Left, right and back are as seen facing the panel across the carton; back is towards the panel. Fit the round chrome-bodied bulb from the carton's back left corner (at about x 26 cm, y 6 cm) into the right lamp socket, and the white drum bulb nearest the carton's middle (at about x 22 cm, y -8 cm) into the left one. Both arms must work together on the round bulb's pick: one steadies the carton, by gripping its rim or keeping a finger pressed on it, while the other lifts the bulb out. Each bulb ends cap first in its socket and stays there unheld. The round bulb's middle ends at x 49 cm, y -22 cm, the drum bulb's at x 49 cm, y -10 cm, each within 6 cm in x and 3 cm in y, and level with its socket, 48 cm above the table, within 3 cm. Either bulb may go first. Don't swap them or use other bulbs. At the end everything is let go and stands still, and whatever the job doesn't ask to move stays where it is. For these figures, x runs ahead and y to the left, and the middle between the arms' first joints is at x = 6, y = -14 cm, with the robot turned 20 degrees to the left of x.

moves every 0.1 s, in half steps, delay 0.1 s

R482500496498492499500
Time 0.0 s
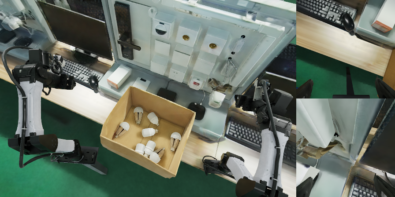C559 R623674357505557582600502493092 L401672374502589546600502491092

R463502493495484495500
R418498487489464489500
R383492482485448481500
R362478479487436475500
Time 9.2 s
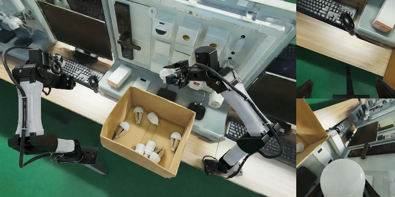C559 R523642371419542541486419556048 L401672374502589546600502491092

R536430573578470504490
R529452571562476500490
R524470574549480497490
R512492567528486497490
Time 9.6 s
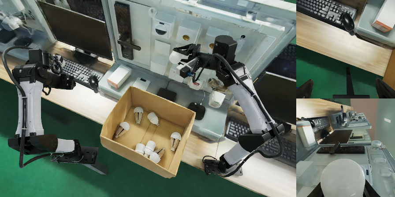C559 R531628383413520545487403519048 L401672374502589546600502491092

R504506555515488496490
R497506534508490498490
R496504524506492498490
R495506520504496499490
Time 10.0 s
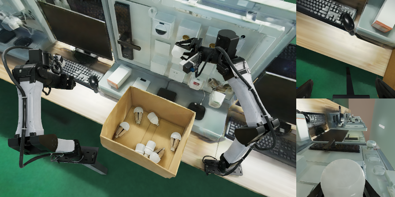C559 R533626388411517543486401510048 L401672374502589546600502491092

R496510522
R496512524
R496512524
R497510521
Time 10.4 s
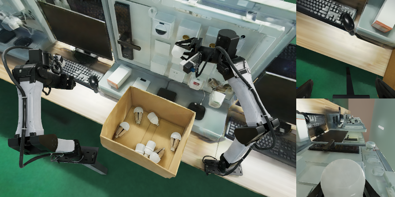C559 R533626389411517542486401509048 L401672374502589546600502491092

R497506513
R499498504
R500494500
R500496500
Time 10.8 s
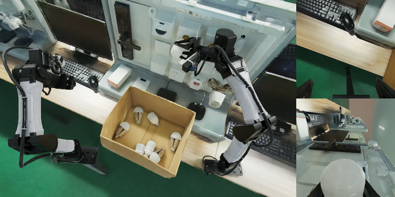C559 R533628391411517542485402509048 L401672374502589546600502491092

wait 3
R506502500
R515502500
R519502501500502500490
R520504499
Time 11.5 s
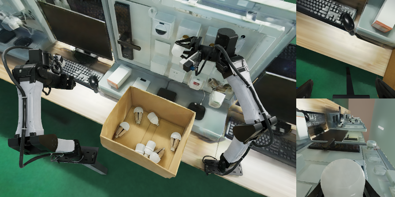C559 R534627392411516542486401508048 L401672374502589546600502491092

R513506494
R508508490
R503506489
R503504487
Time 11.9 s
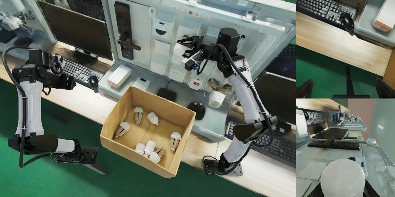C559 R536627393411516543486401508048 L401672374502589546600502491092

R503504487
R503504489
R503498489
R505492486
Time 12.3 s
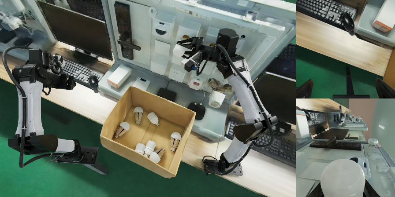C559 R536629393411517543485402509048 L401672374502589546600502491092

R503490489
R502494493
hold
R499504502
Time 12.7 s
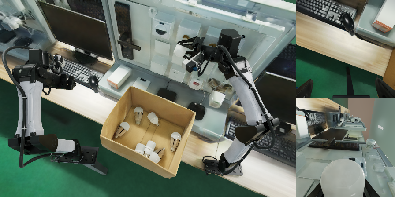C559 R536627391411516543486401508048 L401672374502589546600502491092

R499504502
R499504502
R499504502
hold
R501504502
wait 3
R503502510
R507504517
R508502523
R508500529
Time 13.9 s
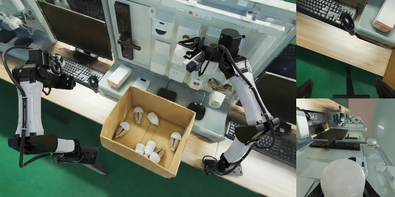C559 R537628391411517543486401509048 L401672374502589546600502491092

R507500533
R508500537
R513502542
R517504547
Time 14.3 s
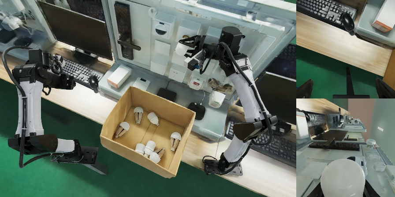C559 R537627393410516540486401508048 L401672374502589546600502491092

R516506545501508498490
R517508541501510498490
R515508533499510498490
R512508530499510498490
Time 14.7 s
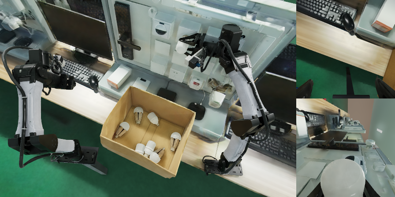C559 R538627395409516538486401507048 L401672374502589546600502491092

R512508530499510498490
R512508530499510498490
R512508528499510498490
R511506526498510501490
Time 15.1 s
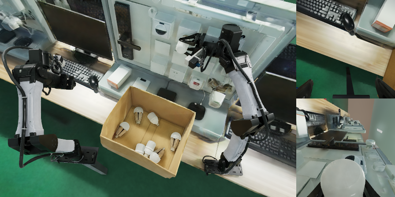C559 R538627395409516538485401506048 L401672374502589546600502491092

R511506526498510501490
R511506526498510501490
R511506526498510501490
R511506526498510501490
R511506524498508501490
R511506524498508501490
R511506524498508501490
R511506524498510501490
R511506524498508501490
R511506524496508501490
R509506527496512501490
R510506528496514501490
R510506530496516501490
R509506533496518501490
R508506531496518501490
R500500500500500500490
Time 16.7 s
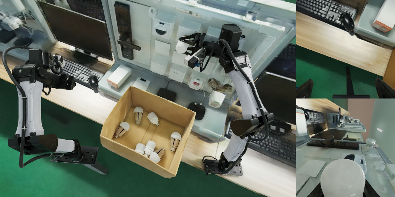C559 R538627396410516540485401506048 L401672374502589546600502491092

R500500500
hold
hold
R503500489
